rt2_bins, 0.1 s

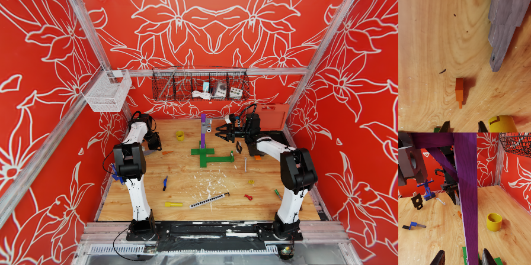R 424 -33 231, 14 98 -12, 99 -15 -7, 34. L 434 311 77, 10 -23 -97, 94 33 2, 27. Camera -138 59 881, 65 1 -76, 0 -100 -1

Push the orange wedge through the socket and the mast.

0 128 128 128 128 128 128 166 128 128 128 128 128 128 185
